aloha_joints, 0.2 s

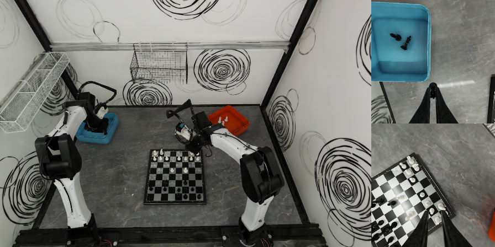R joints 25 103 75 -35 -15 -27, 371 -84 118, 30 43 -86, 83 -56 1, 23. L joints 7 122 108 -61 5 13, 476 347 118, 27 -5 -96, -12 -99 1, 10. Camera -135 -55 896, 64 -2 -77, -2 -100 0
[0.124, 2.130, 1.888, -1.059, 0.089, 0.227, 0.11, 0.437, 1.790, 1.312, -0.618, -0.263, -0.479, 0.25]

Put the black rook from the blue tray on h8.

[0.080, 1.975, 1.717, -0.973, 0.093, 0.240, 0.06, 0.370, 1.824, 1.353, -0.634, -0.289, -0.499, 0.26]
